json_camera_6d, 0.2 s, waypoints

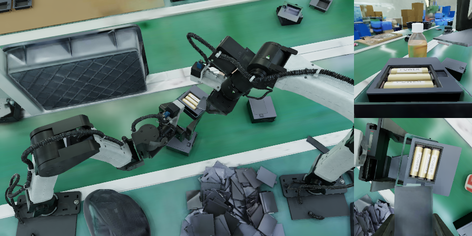R 103 -39 768, -36 34 87, 50 -71 49, 45. L 37 -25 855, 68 -65 33, 73 61 -31, 82. Camera 884, -2 -43 -90
{"right": {"position": [0.103, -0.039, 0.768], "rotation": [-0.786, -0.612, -0.088, 0.500, -0.713, 0.492], "gripper": 0.045}, "left": {"position": [0.037, -0.025, 0.855], "rotation": [-0.003, -0.452, -0.892, 0.731, 0.608, -0.311], "gripper": 0.082}}

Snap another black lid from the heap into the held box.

{"right": {"position": [0.080, -0.076, 0.794], "rotation": [-0.678, -0.734, -0.027, 0.653, -0.620, 0.435], "gripper": 0.034}, "left": {"position": [0.037, -0.026, 0.854], "rotation": [-0.002, -0.453, -0.892, 0.729, 0.610, -0.311], "gripper": 0.060}}
